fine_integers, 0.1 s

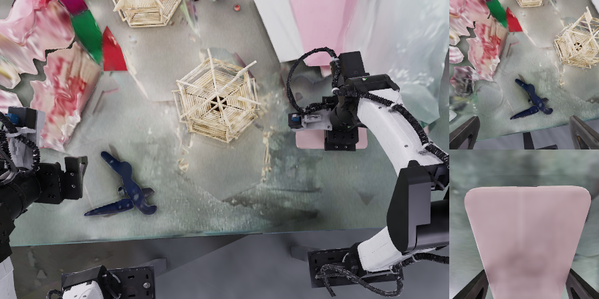R 310 -262 51, -3 0 -100, 99 -10 -3, 79. L 243 284 294, 54 -15 -83, -17 -98 6, 94. Camera 97 9 948, 21 -2 -98, -9 -100 0
31009,-26209,5057,-23143,-20925,275,7879,24303,28362,29354,28921,-2263,8712,9400

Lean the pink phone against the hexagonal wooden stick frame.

29829,-22866,10309,-25237,-16227,-971,3739,23628,25163,29983,27225,-4132,10270,9400
